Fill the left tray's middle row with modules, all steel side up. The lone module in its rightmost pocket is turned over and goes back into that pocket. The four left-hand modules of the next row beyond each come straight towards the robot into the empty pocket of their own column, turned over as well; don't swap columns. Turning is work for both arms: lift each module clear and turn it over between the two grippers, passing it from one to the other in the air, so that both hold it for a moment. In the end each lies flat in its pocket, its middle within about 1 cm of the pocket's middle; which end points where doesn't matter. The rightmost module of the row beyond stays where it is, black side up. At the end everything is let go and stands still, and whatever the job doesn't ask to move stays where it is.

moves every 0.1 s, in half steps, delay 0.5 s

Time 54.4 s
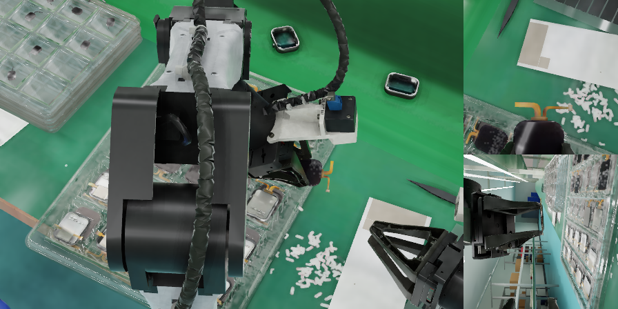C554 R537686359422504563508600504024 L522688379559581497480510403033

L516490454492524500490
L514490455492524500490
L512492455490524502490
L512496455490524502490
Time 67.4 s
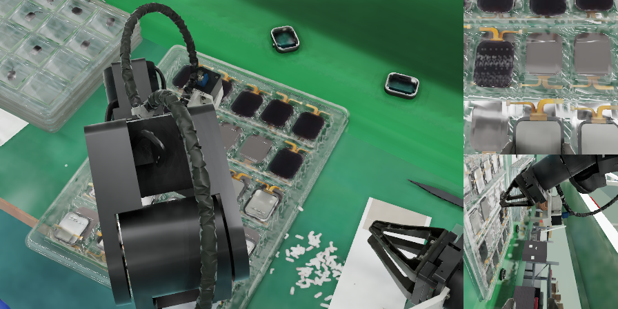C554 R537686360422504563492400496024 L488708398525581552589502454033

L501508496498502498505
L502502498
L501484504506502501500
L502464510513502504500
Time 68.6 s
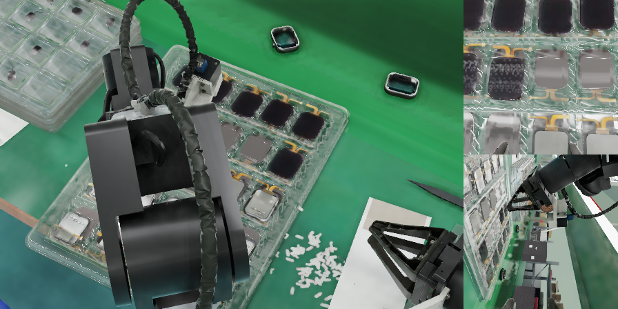C554 R537686360422504563492400496024 L488702406525579556588505454043

L501524516494500499500
L501528514492502500500
L501526516494502499500
L500520518
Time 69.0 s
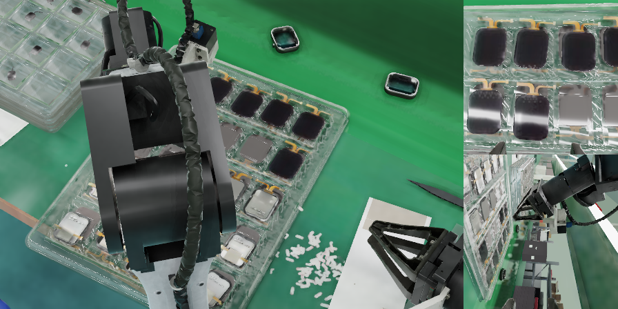C554 R537686360422504563492400496024 L486703414525580554589504454046

L500518518
L500518518
L500516520
L501510518
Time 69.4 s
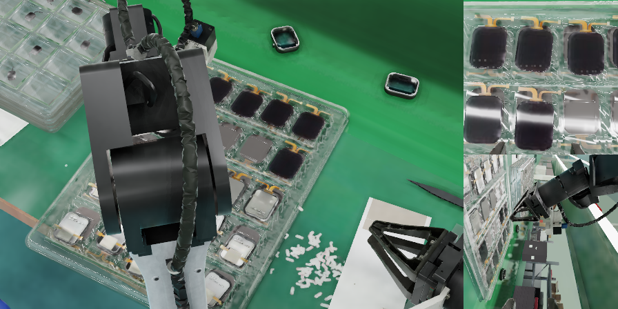C554 R537686360422504563492400496024 L486706415525582552589502454046

L501506514
L502504510
L502506510
L502506510
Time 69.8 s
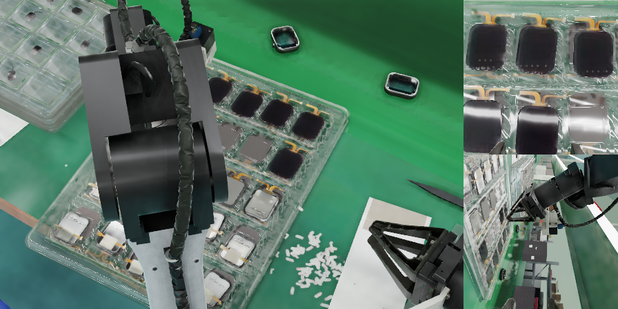C554 R537686360422504563492400496024 L486708417526582551589501454046

L502506510
L502504508
L503502504
hold
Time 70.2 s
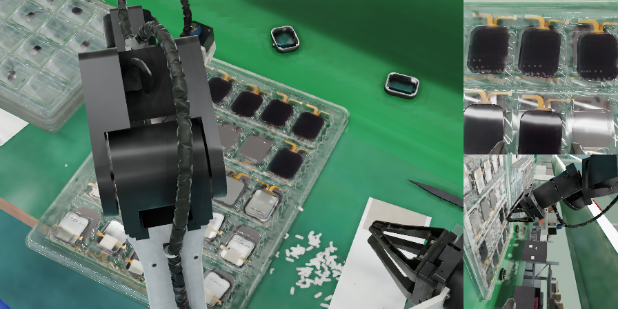C554 R537686360422504563492400496024 L486708417526582551589501454046

hold
L501512496496500499500
L503522493493500497500
L502526491491500498500
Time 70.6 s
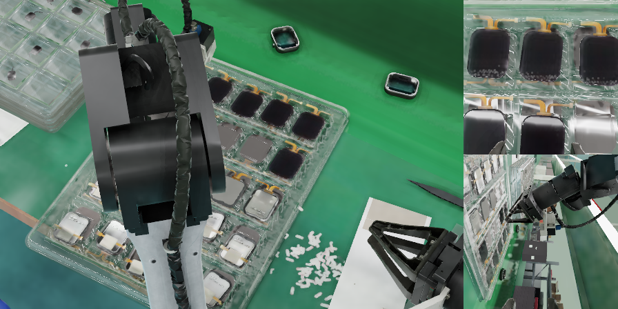C554 R537686360422504563492400496024 L486709419526582551589501453046

L502524491491500498500
L503516493
L503514493
L503510493
L503512493496500499500
L502512491494500499479
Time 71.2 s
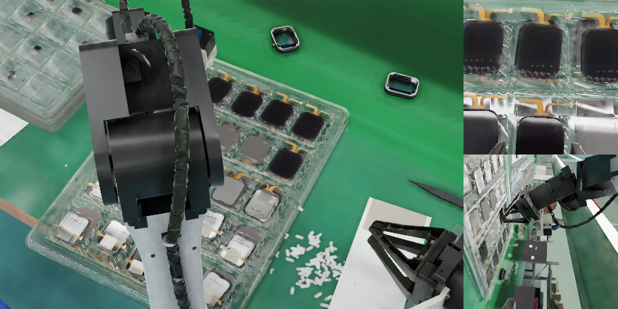C554 R537686360422504563492400496024 L486712418526584548588499453046

L502512491494500499479
L502510489496500499488
L502506489496500499492
L503492493500500500492
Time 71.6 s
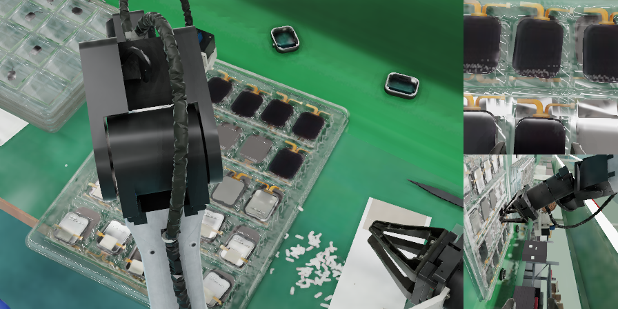C554 R537686360422504563492400496024 L486713418526584548588499453046

L502476498504500501492
L500458500509500502490
L499440504515500503490
L507420497515516503490
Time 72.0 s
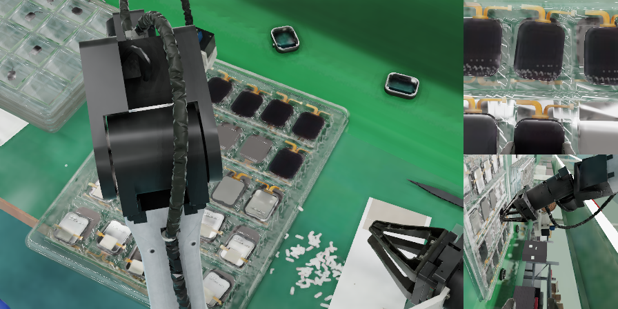C554 R537686360422504563492400496024 L486713418526583548588499453033

L515410483513534502490
L532418463508548500490
L545426450506556499490
L552440433504560499490
L555446426504560499490
L559450425504562497490
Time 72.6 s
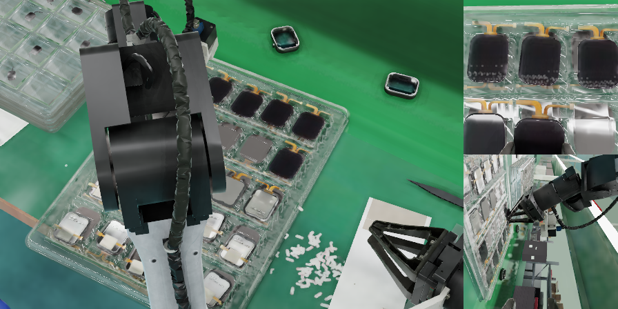C554 R537686360422504563492400496024 L487706418528582551586503449033

L561452425506562497490
L565454424506564497490
L568458422506564497490
L566458420506564497490
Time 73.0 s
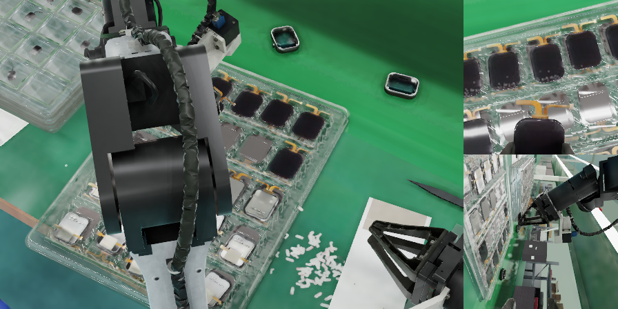C554 R537686360422504563492400496024 L493698412540581543570504428033

L564458420505562495490
L564460418505562495490
L564462418505560495490
L563464416505560495490
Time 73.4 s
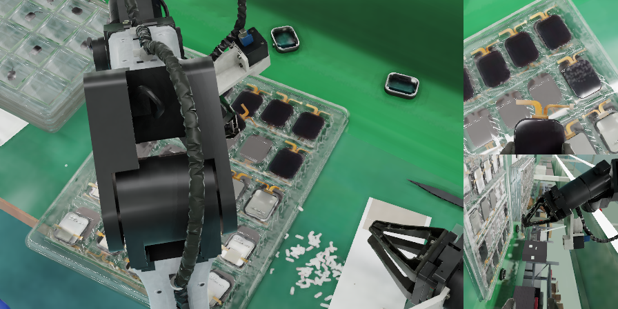C554 R537686360422504563492400496024 L501694402550582530546504411033

L561466415503560493490
L559466415503560493490
L555468418503556493490
L541470437503542493490
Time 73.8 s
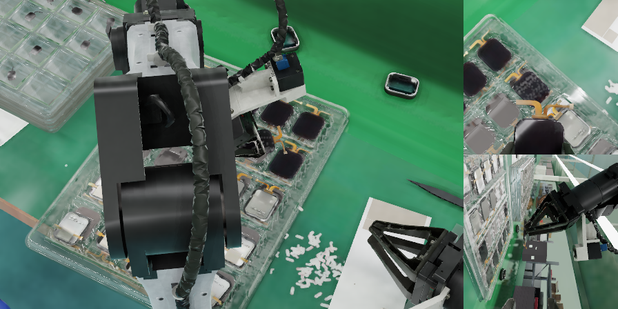C554 R537686360422504563492400496024 L510692392556582515517506402033

L534470443501536494490
L530472447501532494490
L530474447499530494490
L527476450499526494490
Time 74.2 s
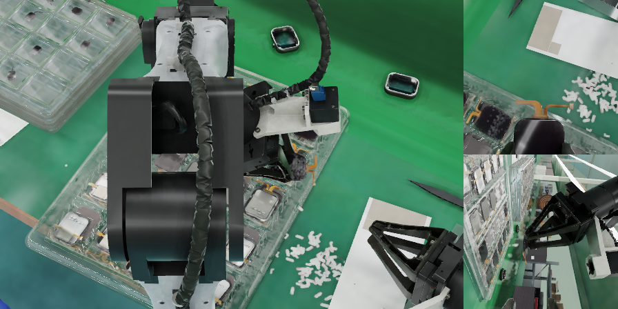C554 R537686360422504563492400496024 L520690380558582497484507402033

L520476457499522494490
L515476462499520494490
L514476465499520496490
L514478467497520496490
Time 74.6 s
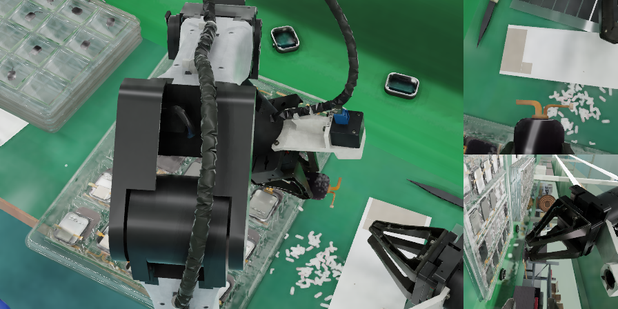C554 R537686360422504563492400496024 L524689375557582489470508405033

L514480465497520496490
L512482465495520497490
L506486468495514497490
L501488475494508499490
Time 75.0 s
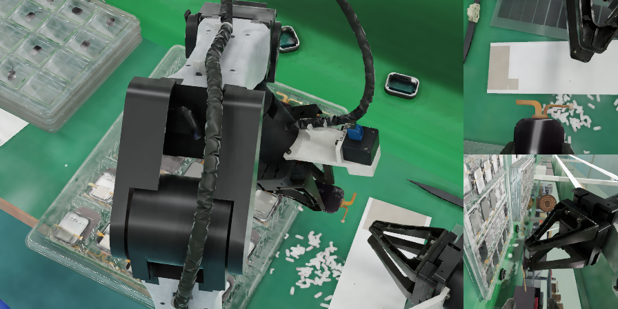C554 R537686360422504563492400496024 L527688372556581483460509409033

L498490478494504499490
L498490480492502500490
L498490480492502500490
L498490480492502500490
